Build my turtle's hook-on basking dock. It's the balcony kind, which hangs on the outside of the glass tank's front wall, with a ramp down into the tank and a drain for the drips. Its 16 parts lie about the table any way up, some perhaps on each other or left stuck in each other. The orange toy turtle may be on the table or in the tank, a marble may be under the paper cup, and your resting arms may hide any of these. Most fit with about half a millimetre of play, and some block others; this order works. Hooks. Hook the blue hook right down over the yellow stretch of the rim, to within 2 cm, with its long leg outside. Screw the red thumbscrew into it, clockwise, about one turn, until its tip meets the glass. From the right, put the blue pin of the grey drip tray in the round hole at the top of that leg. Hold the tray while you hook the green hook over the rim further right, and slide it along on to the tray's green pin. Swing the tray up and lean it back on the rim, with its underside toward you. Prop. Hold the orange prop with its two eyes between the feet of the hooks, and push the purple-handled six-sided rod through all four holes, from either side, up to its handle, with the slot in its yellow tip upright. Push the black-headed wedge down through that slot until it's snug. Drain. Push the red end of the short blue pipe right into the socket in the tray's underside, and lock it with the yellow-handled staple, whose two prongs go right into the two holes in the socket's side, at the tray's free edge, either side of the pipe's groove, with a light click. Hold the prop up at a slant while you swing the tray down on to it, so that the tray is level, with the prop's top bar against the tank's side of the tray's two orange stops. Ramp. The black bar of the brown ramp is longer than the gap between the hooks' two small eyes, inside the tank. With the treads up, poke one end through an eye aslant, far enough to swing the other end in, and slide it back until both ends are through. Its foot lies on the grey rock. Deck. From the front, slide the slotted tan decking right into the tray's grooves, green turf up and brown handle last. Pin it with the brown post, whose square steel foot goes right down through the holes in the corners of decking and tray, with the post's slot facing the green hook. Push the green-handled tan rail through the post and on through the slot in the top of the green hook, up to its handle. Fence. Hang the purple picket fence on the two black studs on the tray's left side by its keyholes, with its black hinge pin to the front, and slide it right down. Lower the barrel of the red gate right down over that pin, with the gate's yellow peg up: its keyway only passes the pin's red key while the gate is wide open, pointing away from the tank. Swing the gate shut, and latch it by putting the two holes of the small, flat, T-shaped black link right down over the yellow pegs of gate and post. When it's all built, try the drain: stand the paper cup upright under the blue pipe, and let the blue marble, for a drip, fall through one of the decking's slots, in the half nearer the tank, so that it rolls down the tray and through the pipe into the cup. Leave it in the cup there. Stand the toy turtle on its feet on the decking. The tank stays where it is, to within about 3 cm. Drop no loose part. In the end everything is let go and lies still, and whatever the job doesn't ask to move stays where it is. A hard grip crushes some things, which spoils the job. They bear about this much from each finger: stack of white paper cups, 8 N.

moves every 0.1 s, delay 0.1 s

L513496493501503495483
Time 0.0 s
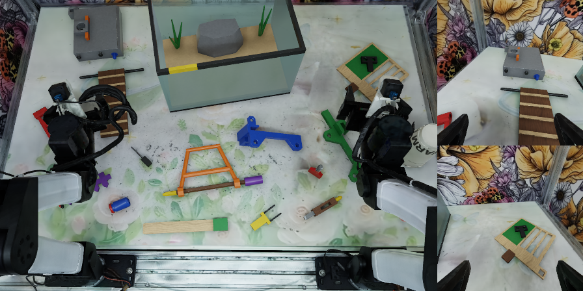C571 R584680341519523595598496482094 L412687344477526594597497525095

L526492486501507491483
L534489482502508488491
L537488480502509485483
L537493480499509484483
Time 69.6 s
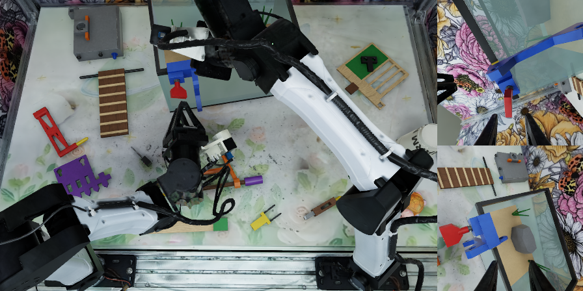C571 R485643346455571555519448583035 L475665325490501599455589495031

L498499497
L498499498
L498499499
hold
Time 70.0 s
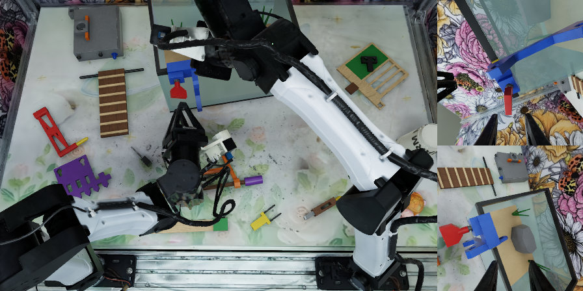C571 R485643346455571555519448583035 L475665324489501599456589495031

hold
hold
hold
R512508495496504499511
R524515489493508498511
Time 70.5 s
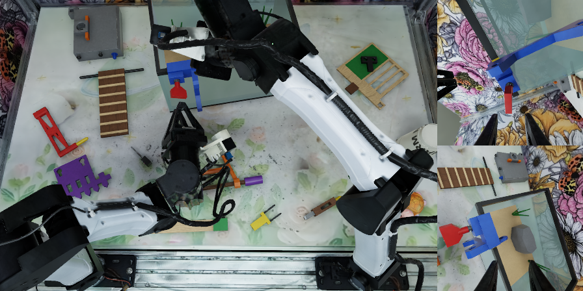C571 R485643346456571554519448583039 L475665324489501599456590495031

R534521484490511498506
R538521484490513498512
R540521487490515499512
R539523487489515499506
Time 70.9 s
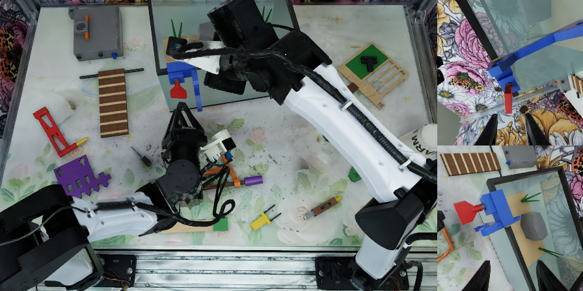C571 R495649339462578551525456586057 L475665324489501599456590495031

R539526486489515498511
R539527485488516498510
R540528484488516497506
R541527483488516497500
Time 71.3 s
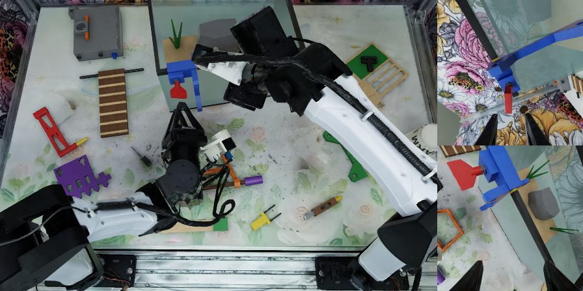C571 R507656335470583547536464586067 L475665324489501599456590495031

R542528483488516496500
R542528482488516496500
R543529483487516496500
R543530484487516496500
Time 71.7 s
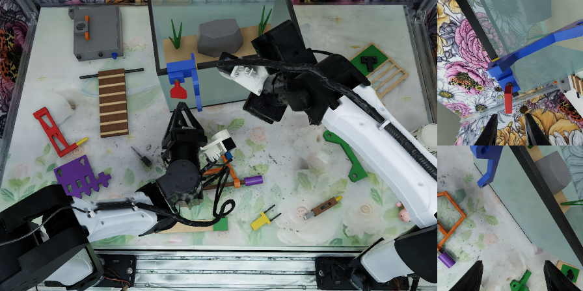C571 R519662330479588543547471583067 L475665324489501599456590495031

R542530486487516496500
R542530487487516496500
R542530489487516496500
R540529490487515496500
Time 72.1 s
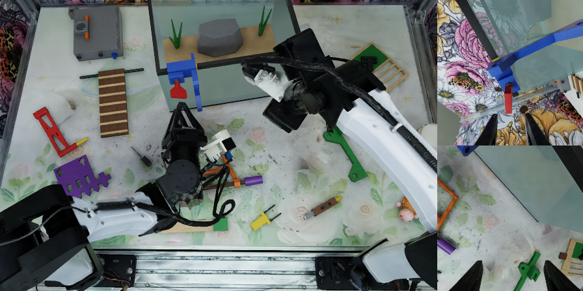C571 R532669328487592536559478578067 L475665324489501599456590495031

R540529492486514496500
R540529493486514497500
R538529494486514497500
R539534493484514497500
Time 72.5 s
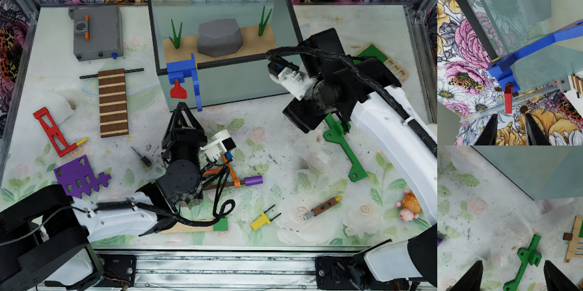C571 R545674328494595531570481569067 L475665324489501599456590495031

R538537493482514498500
R535538492482513498500
R535539491481513499500
R533537490482513500500
